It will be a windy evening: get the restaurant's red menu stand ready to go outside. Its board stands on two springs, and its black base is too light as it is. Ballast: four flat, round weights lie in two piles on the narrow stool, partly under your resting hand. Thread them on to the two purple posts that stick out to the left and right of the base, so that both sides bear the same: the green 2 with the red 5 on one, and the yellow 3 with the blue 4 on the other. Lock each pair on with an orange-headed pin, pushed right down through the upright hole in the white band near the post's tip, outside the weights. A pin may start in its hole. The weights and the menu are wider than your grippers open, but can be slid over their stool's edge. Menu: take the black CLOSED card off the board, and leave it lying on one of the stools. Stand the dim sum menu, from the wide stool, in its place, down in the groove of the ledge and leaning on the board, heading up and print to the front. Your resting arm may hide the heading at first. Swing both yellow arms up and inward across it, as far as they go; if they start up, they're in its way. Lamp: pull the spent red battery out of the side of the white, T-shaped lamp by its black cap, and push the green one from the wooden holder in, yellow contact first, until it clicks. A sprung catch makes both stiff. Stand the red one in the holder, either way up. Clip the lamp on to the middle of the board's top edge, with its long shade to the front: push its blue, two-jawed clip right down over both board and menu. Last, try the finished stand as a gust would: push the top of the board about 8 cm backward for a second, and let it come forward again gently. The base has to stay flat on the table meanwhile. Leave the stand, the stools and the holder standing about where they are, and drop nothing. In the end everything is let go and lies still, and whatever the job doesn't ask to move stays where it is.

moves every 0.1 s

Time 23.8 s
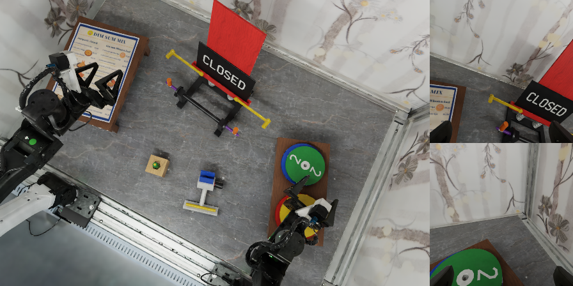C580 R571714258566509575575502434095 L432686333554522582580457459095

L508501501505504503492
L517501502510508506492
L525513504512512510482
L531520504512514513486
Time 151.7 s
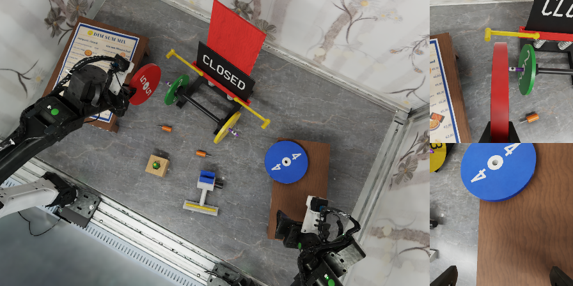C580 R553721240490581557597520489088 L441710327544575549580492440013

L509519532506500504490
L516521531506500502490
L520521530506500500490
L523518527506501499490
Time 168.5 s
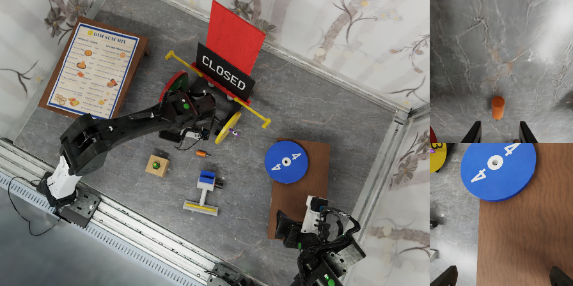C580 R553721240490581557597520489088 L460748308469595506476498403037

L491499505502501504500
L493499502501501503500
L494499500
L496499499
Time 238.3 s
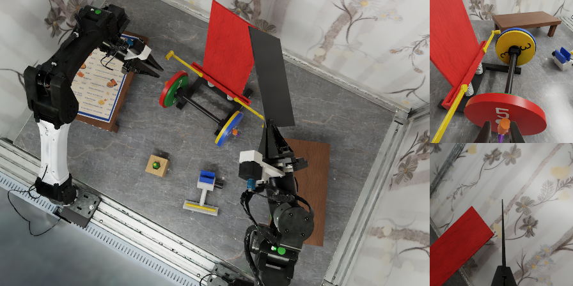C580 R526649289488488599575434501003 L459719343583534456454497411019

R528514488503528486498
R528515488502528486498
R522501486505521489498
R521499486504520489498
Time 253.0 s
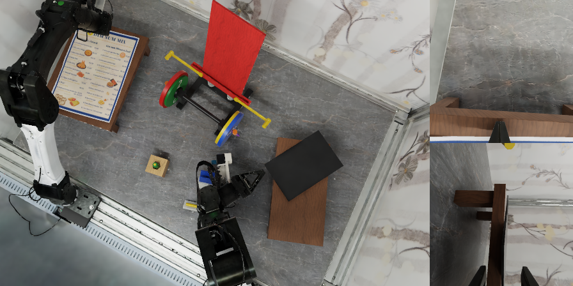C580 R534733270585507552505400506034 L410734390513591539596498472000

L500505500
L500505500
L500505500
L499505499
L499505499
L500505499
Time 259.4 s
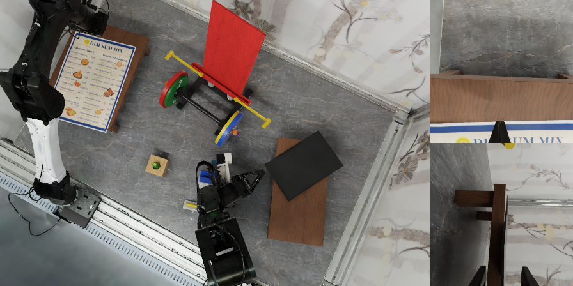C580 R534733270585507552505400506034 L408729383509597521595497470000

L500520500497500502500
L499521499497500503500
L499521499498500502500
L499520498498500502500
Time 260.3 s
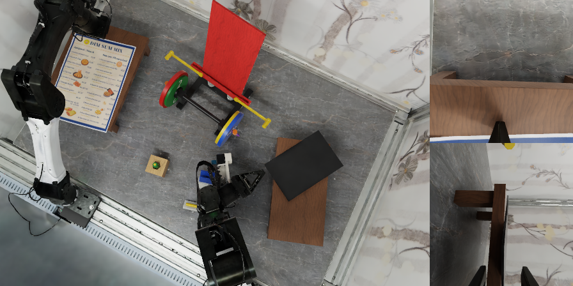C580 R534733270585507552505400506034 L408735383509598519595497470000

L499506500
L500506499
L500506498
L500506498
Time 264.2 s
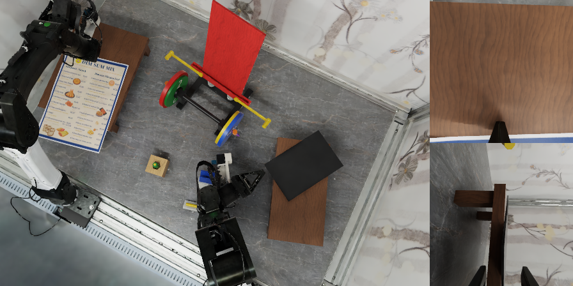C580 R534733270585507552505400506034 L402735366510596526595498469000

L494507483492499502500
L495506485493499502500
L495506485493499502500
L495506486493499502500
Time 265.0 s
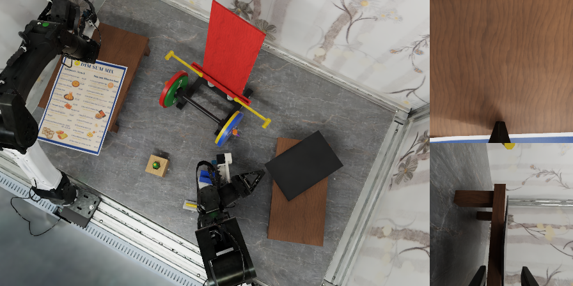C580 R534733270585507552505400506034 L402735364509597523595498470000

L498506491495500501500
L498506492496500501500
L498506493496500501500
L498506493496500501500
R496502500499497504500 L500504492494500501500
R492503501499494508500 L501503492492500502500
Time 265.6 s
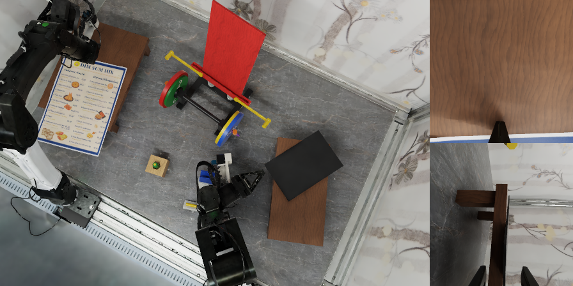C580 R534734270585509552506400507034 L401735363508597521595498470000

R487493502503490513500 L502494491491500502500
R483483503508488518500 L504485497493500501500
R483483502508488518505 L508471509500501499500
R484489501506490517505 L511458523509502497500
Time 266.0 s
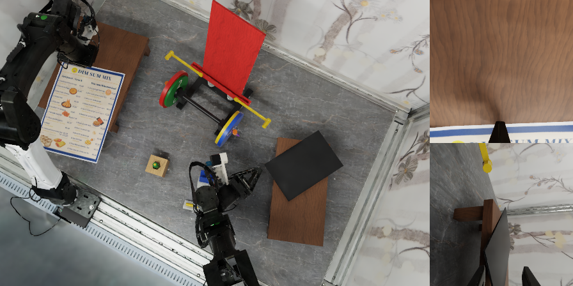C580 R530726272577515562521402497037 L399732357505600506596497471000

R485496500503491515500 L514448535516503495500
R488500499501493512500 L515454536518503495500
R487497500503493513500 L514456521518504494500
R486494501505493515500 L513458506518505494500
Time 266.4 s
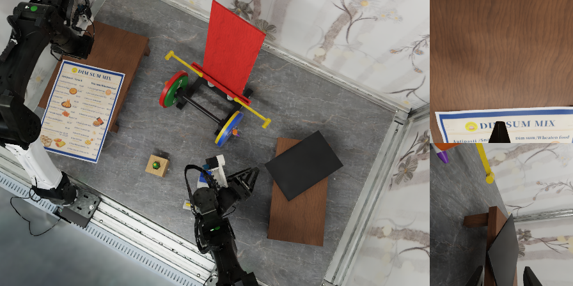C580 R527725272571522567533406497038 L400724358505599510595498470000

R483490503507492517500 L514450497521505492500
R482491503507492518505 L515439495525506491500
R482492503507492518505 L517437496527507490500
R481494503506492518500 L517442496526507490500
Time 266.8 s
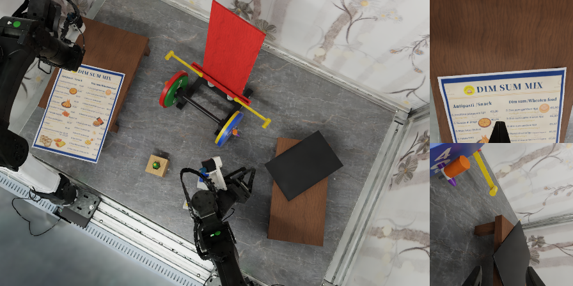C580 R523723272562528573547412494043 L399714346508598516595497467000

R485496502505494514500 L517455506523506491500
R485496502504495515500 L517456506523506491500
R483497502505494516500 L517454504524507490500
R481495503505494518500 L517449496526508490500
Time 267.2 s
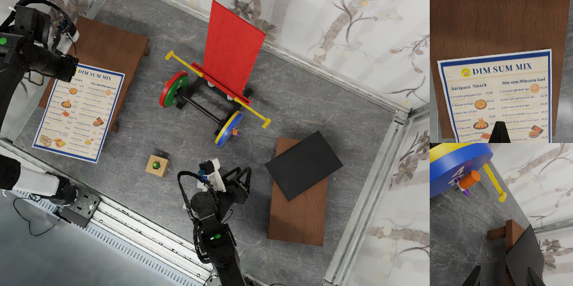C580 R519724272554533577558419494043 L399708338512597521594496465000

R485494503505495515500 L517451505525507491500
R484496503504495516500 L517449506526507491500
R481496502504494517500 L517450504525507491500
R479495502505494519500 L516449498525507490500
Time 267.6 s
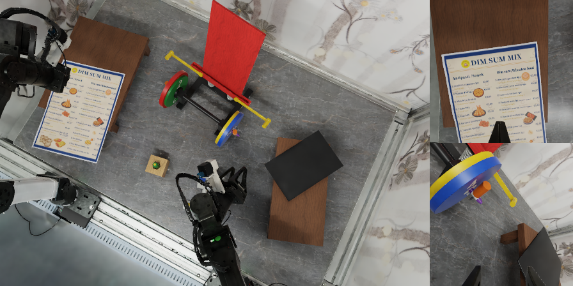C580 R516725272546539580569427496043 L399700331516594530592497462000

R474495503505493522507 L516445497526507490500
R470497504504492525507 L516446496526507490500
R466498504503491528506 L516457504521507492500
R463499504502491529500 L515467512518506493500
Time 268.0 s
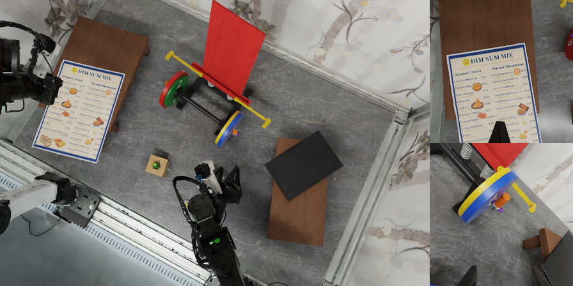C580 R510726273534544583581441499050 L399692325520590540591497459000

R461498503502490529500 L515473518516505494500
R459497502501490530500 L515474520515505494500
R457496502500490530505 L515473521516504494500
R456493502500490530505 L515472521516504494500
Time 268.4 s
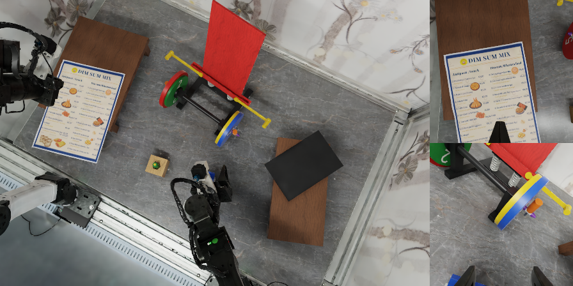C580 R499728274514551585593463506053 L399693324521590539591496458000

R454491502499490530505 L513472521516504495500
R454492501497490529500 L510474520515502496500
R454492501496490529500 L507477518513501497500
R454493500495490529500 L504484514510501498500
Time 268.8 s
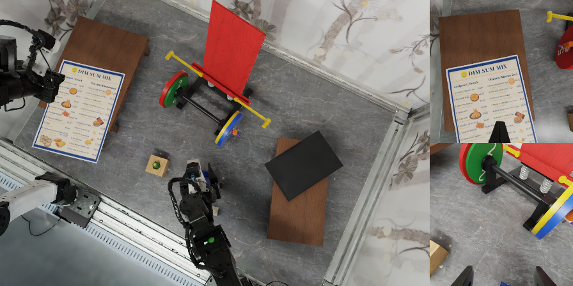C580 R486727275490553584598492516058 L402687327526585546589497455000

R454494500494490528505 L502491511507500498500
R453492500493490528505 L500496507504500499500
R453488501493490529505 L500499504
R453486502493490529500 L499502501
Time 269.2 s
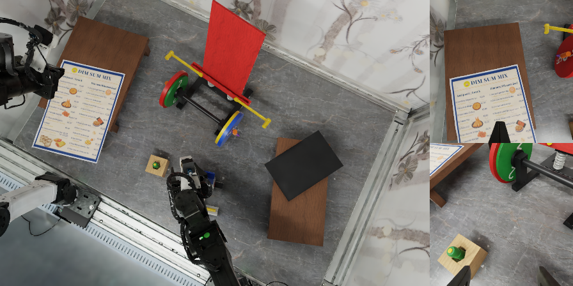C580 R474728275471555578596517524064 L403685330528582551589498454000

R454484502493490529500 L499503499
R454484503492490529500 L499503499
R456482503491491528500 L499504499
R457481504491491528500 L499503499
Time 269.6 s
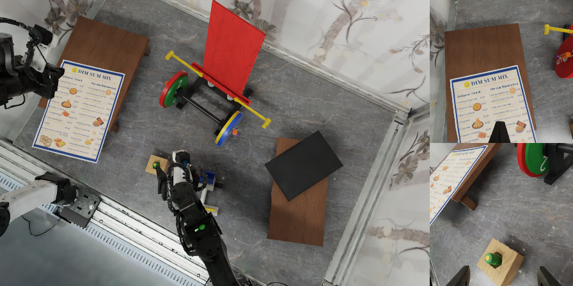C580 R464728276454554571588539527064 L403685330528581551589499454000

R458481504490491528506 L499504498
R458482504489490527506 L499503499
R459482504488489526505 L499503499
R460481505488489526500
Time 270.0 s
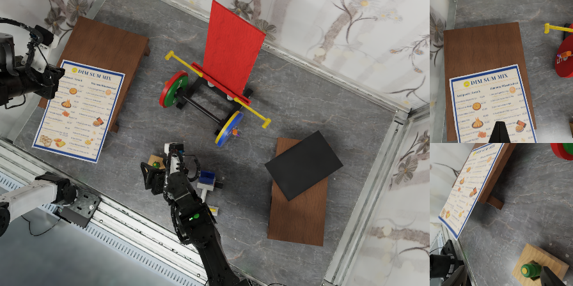C580 R453726277438549561574562526070 L403686330527582550589499454000

R462480505487489525500
R464480506487489525500
R465481506486488524500
R467482507486487523500
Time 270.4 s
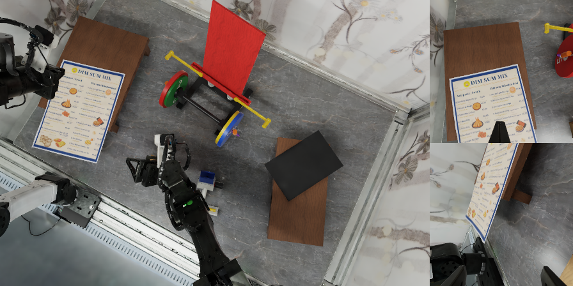C580 R442724279423542548556580521071 L403686330527582550589499454000

R470484509485486522505
R471484509485485521505
R473485510485484520505
R474486510485483519500
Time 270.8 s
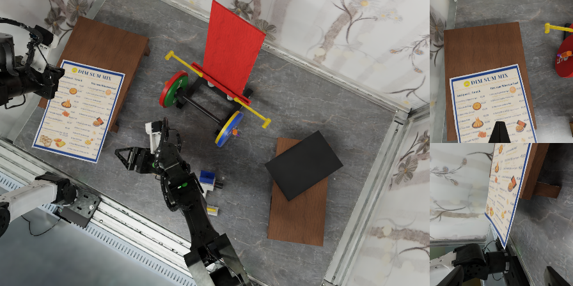C580 R432723285410531530536593511077 L403686330527582550589499454000

R476488514486483518500
R478489517487484517500
R478495515490486514500
R479500511492488511500
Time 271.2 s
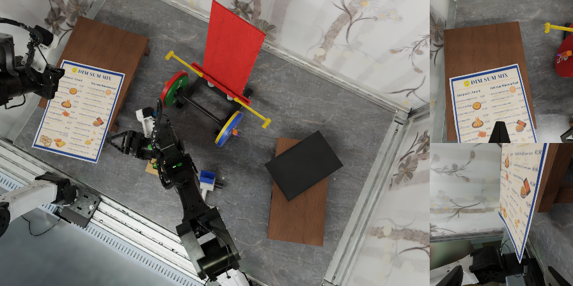C580 R425723292403520515521598502078 L403686330527582550589499454000

R481502507494489509500
R485501504496491507500
R488501501498494505500
R490500499500495503500
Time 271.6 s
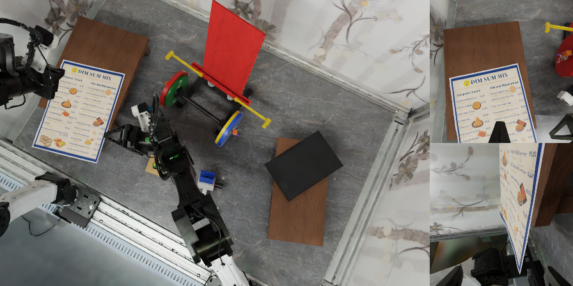C580 R422726294402516509516599498078 L403686330527582550589498454000

R490500498501496503500
R489501498501496502500
R489503497501497502500
R489504497501497502500
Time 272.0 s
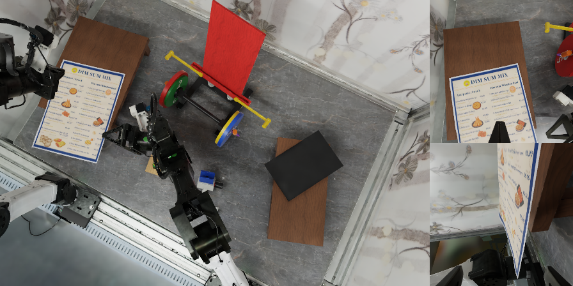C580 R420728295402516508515599497078 L403686330527582550589498454000

R489503497501497502500
R491501498501498502500
R493498499502498501500
R495496499502498501500
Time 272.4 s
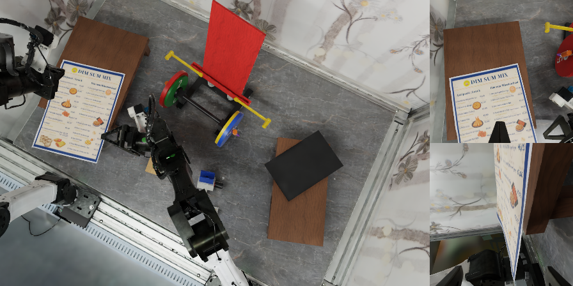C580 R418730294401515507515599497078 L403686330527582550589498454000

R495496500
R496497499
R496498499
R497500498
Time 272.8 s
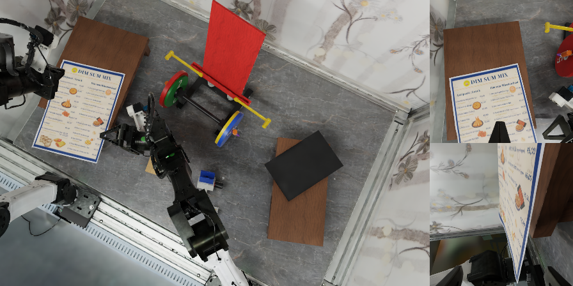C580 R418729295401514507514599498078 L403686330527582550589498454000

R497501497
R498501497
hold
hold
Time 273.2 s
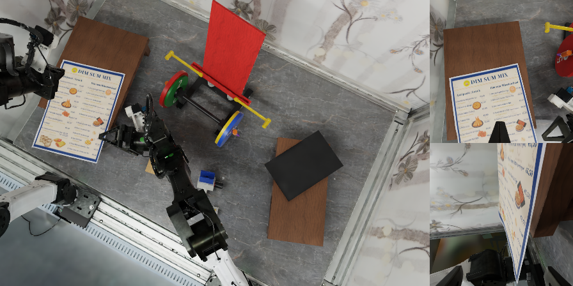C580 R417729294401514506514599498078 L403686330527582550589498454000

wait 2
R500499497
R500499493501499500500
R500499491
R500499488
R500498487
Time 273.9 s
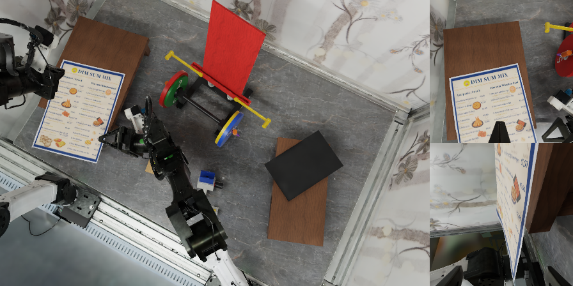C580 R416731292401515504515599498078 L403686330527582550589498454000

R499495487
R499491489502501502500
R500487493502502502500
R501484497502502502500
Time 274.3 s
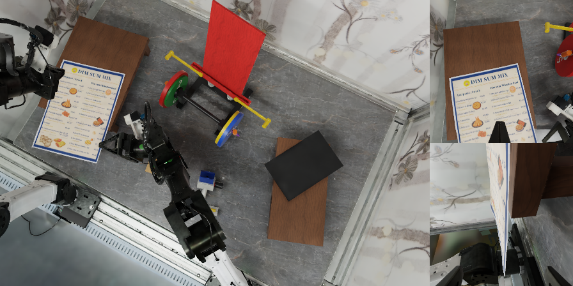C580 R416734288401516502516599497078 L403686330527582550589498454000

R502482501502503502500
R502482502502503502500
R502482501502503502500
R502482501502503502500
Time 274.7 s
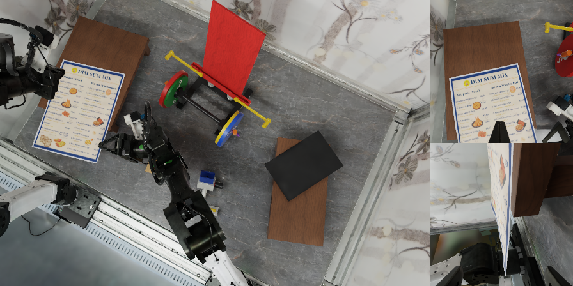C580 R416733288401515503515599497078 L403686330527582550589498454000

R502484501502502502500
R501487502
R500495501
hold
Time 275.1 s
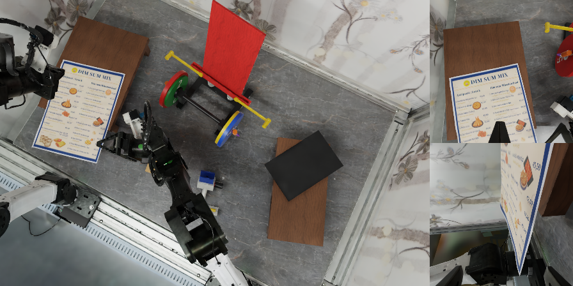C580 R416728289401513505513599500078 L403686330527582550589498454000

R501503500
R501503500
R500503500
R500502500
R500502500
R500502500
R500502500
R500502500
R500502500
R500502500
R500502500
R500502500
R500502500
R500502500
hold
R493502501
R487502502
R483502503499500500500
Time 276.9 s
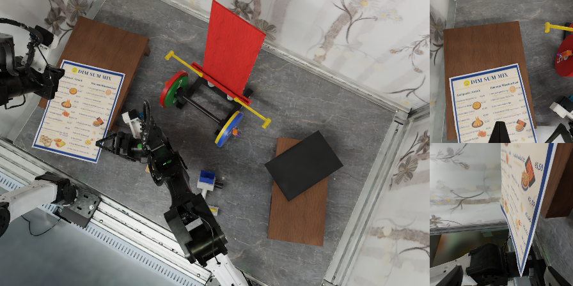C580 R415727289401513505513599500078 L403686330527582550589498454000

R486504503
R488509503
R490512503497502498500
R489510504498501498500
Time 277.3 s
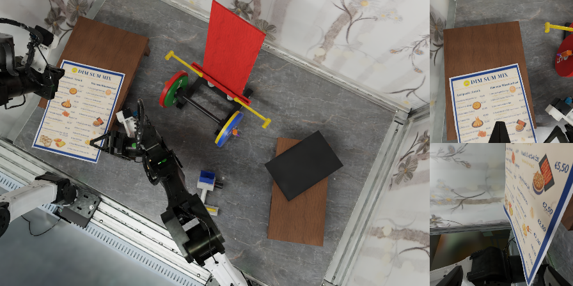C580 R412727289401513504513599500078 L403686330527582550589498454000

R488509503
R487508503
R488509503
R491511502
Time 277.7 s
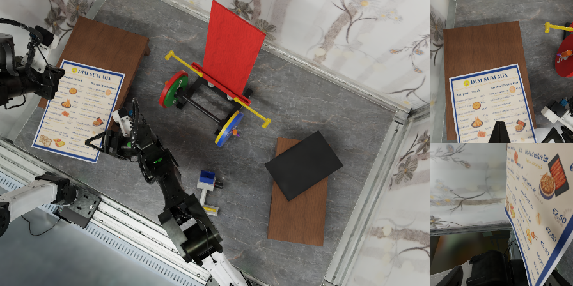C580 R408726289401513504513599500078 L403686330527582550589498454000

R495511502
R497510502
R497509502
R497509502
R497509502
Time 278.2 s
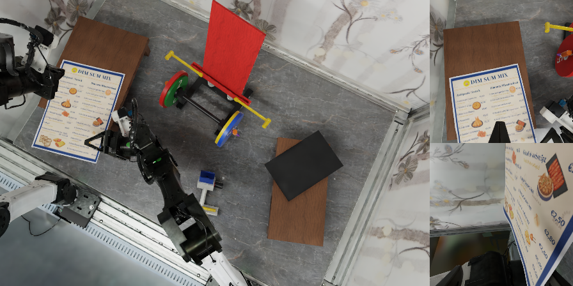C580 R408727290401514504514599500078 L403686330527582550589498454000

R497508502499501500460
R498505501499501500460
R499501500500500501460
R499497500501500501461
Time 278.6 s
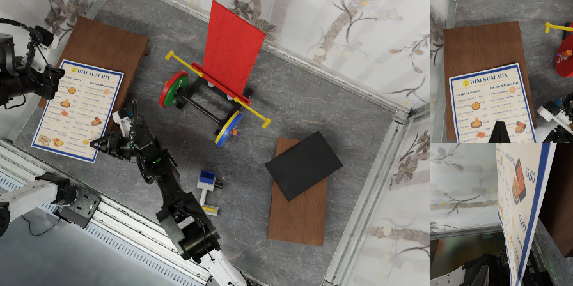C580 R407730290401515505515599498030 L403686330527582550589498454000

R500496501501500501470
R500496501501500501494
hold
hold
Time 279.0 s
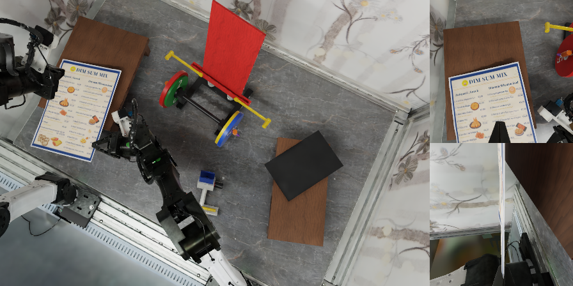C580 R407729290401514505514599498001 L403686330527582550589498454000

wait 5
R511495497506497498500
R522491495512494497500
R540480497519494495500
R555467501523496495500
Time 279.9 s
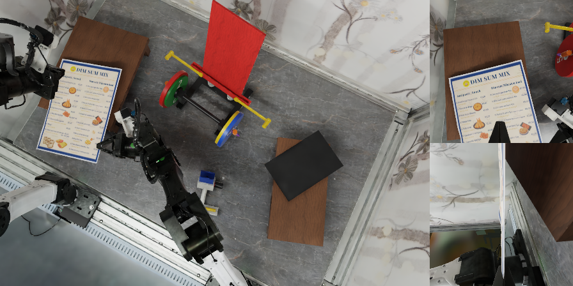C580 R413729290402517504517598508001 L403686330527582550589498454000

R558461506524498496500
R552463507523499497500
R544474504520499496500
R529488498513498496500
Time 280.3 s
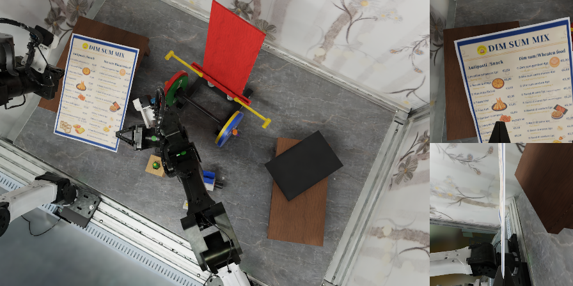C580 R429718297402518511521594529001 L403686330527582550589498454000

R529491498512498496500
R533487501513499496500
R541481505515500496500
R535480503513500497500
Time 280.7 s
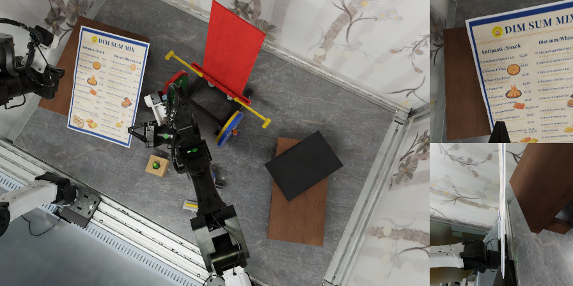C580 R437717299403521514524590537001 L403686330527582550589498454000

R534480502514500498500
R534481501515499498500
R538480502516499498500
R531482500512499498500
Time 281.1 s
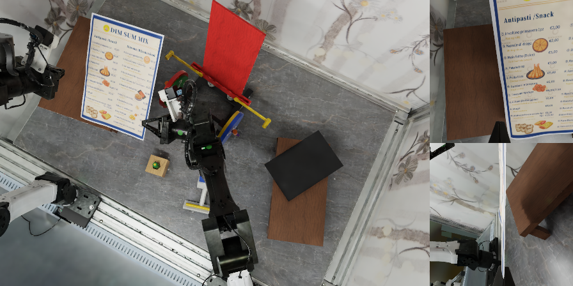C580 R448714304404521520528583548001 L403686330527582550589498454000

R533481501513499498500
R534479500515499498500
R539476502518499498500
R531476500515499499500
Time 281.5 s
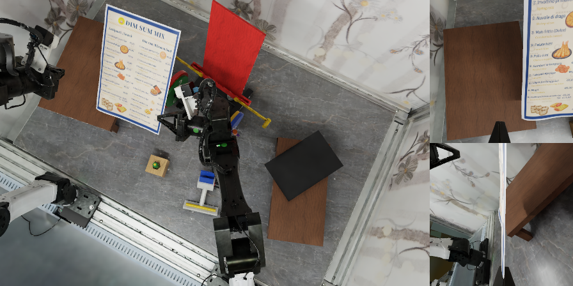C580 R461712308406520526532575557001 L403686330527582550589498454000

R532475501516499499500
R532475501517499498500
R538474503518499498500
R531475501515499498500
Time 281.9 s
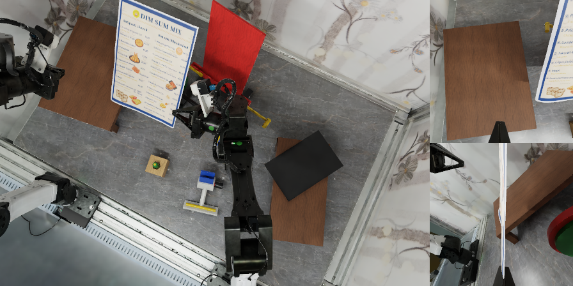C580 R471710311407519532535567566001 L403686330527582550589498454000

R533476501515500497500
R533479501515500497500
R537478502517501496500
R530480500514500497500
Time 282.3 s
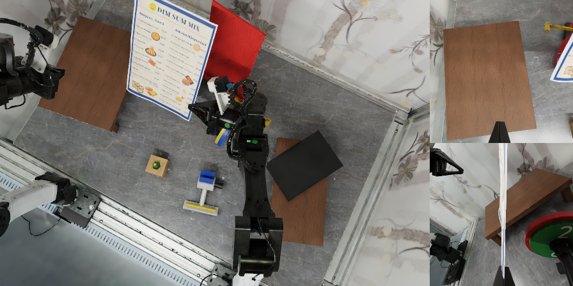C580 R483707315409517538540556572001 L403686330527582550589498454000

R532483501514501496500
R533486502514500495500
R538488504515501494500
R531491502511501495500
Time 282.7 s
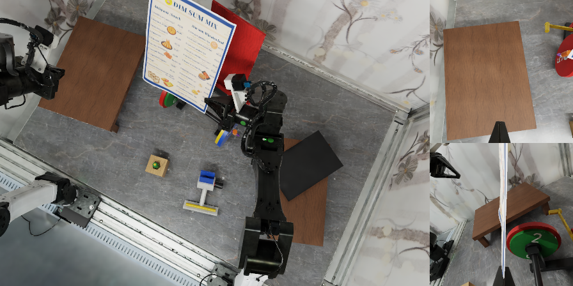C580 R492703318411516543545544577001 L403686330527582550589498454000

R532501502509501494500
R532508503508501494500
R537510506509502492500
R530511503506501495500
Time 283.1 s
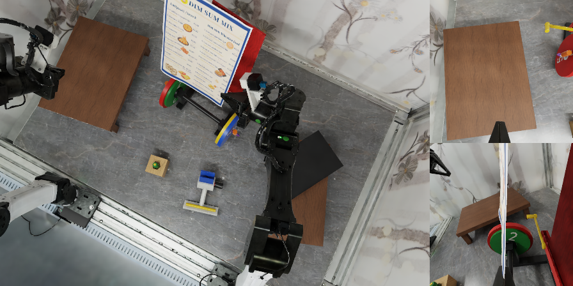C580 R505702321415517550553529580001 L403686330527582550589498454000

R532513504505501495500
R532514506505501495500
R534515508505502494500
R526513503503501496500
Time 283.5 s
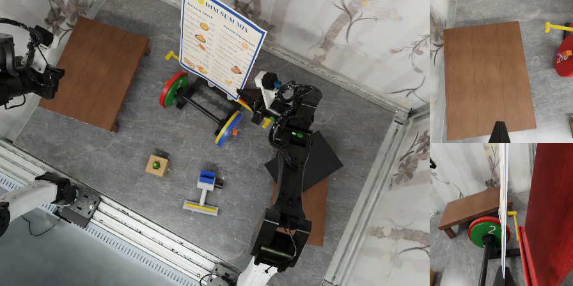C580 R514705325418519554557520579001 L403686330527582550589498454000

R518518501
R510521502
R508523503
R505521500497498501500
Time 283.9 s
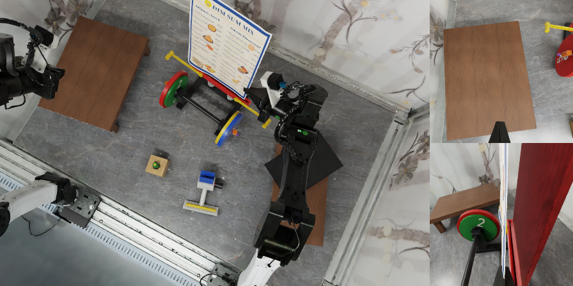C580 R519710328420520556559516579001 L403686330527582550589498454000

R505517498497499502500
R505512498
R506512499
R505514499498499502500
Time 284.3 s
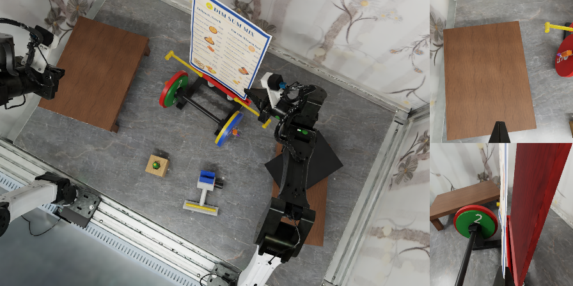C580 R520714329420521556559517579001 L403686330527582550589498454000

R505513499498498502500
R505511499
R505508499
R504506497
